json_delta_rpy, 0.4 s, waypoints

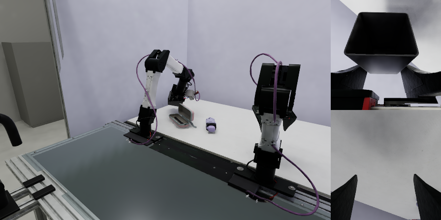R 214 -263 134, 40 21 -89, -66 74 -13, 93. L 389 436 109, 29 51 -81, -76 -38 -52, 75. Camera -708 -440 511, 72 61 -34, 65 -76 0

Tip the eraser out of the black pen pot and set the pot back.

{"right": {"position": {"x": 0.1, "y": 0.0, "z": 0.1}}, "left": {"position": {"x": -3.0, "y": 0.1, "z": -1.0}, "rotation": {"roll": -18.6, "pitch": -18.9, "yaw": 6.7}, "grip": 0.36}}
